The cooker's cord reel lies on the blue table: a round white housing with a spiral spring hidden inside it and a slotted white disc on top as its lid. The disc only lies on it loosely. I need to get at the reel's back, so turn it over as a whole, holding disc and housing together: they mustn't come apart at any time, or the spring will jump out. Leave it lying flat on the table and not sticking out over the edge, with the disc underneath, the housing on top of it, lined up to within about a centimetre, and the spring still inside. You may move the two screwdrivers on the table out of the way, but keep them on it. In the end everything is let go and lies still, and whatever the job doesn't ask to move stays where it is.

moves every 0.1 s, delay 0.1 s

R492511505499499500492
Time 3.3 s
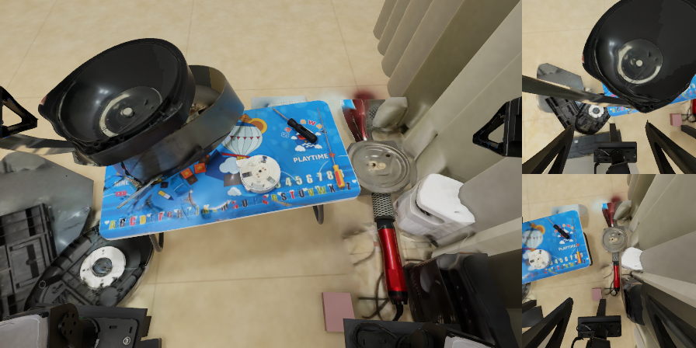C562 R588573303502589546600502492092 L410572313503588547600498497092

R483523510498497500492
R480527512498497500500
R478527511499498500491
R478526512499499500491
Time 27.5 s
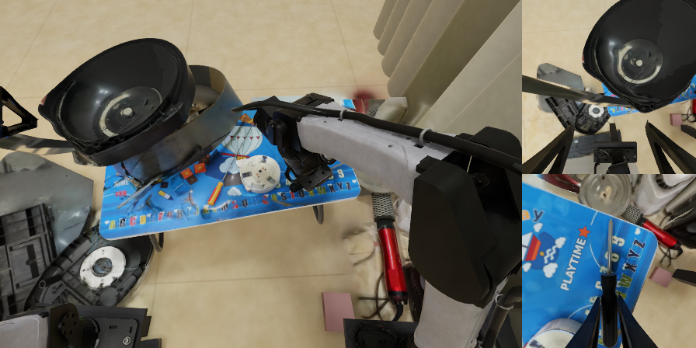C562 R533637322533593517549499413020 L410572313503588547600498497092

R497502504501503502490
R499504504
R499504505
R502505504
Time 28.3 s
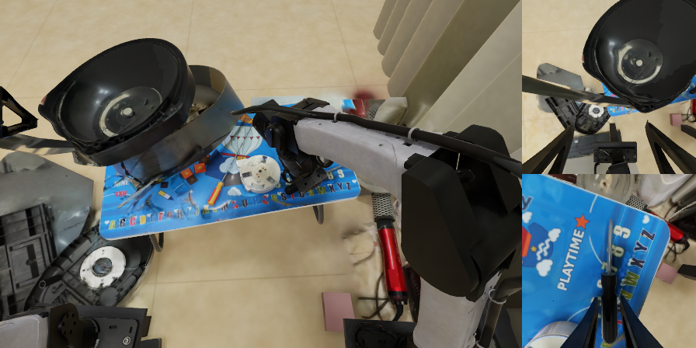C562 R531641322530594516547500412037 L410572313503588547600498497092

R504499502
R504499502
R504499502
R504499502
R504499502
R503499502
R503499502
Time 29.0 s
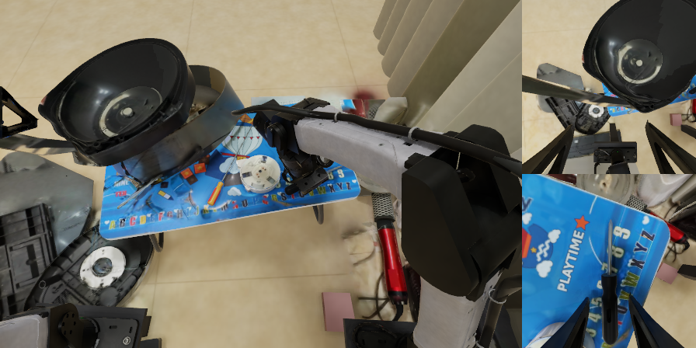C562 R531641322530594516547500412049 L410572313503588547600498497092

R502499502
R501498502
R501498501
R501498502
R500498502
R500498502
R500498502
R500498502
R500498502
R500481502
R500463502
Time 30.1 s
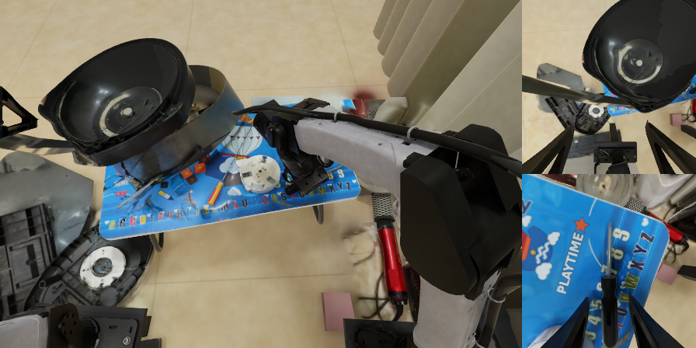C562 R532641322532594515546498411049 L410572313503588547600498497092

R491449504503497500500
R482443507507495502500
R469455502509489501507
R457468497510483500507
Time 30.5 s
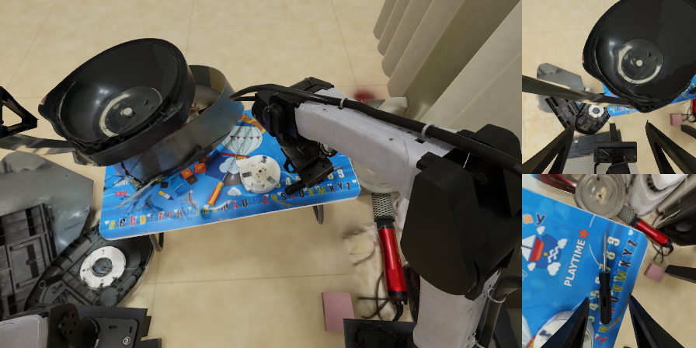C562 R531630322534593514548496412052 L410572313503588547600498497092

R460476494508484500500
R460480494507483500505
R459482496508482499505
R464485496507484499500
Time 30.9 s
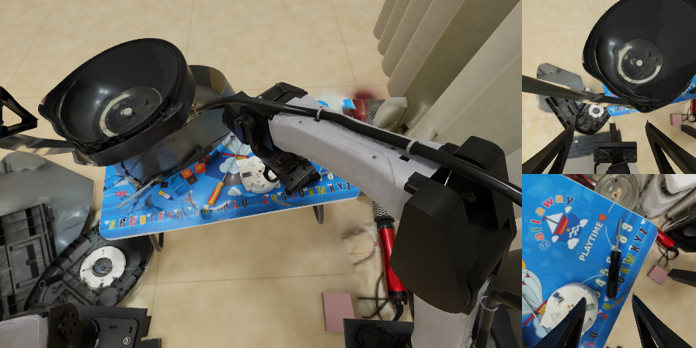C562 R520627319533591524561498421060 L410572313503588547600498497092

R460488493506482498505
R458491494506481497505
R463493496505483498500
R460495494505482497505
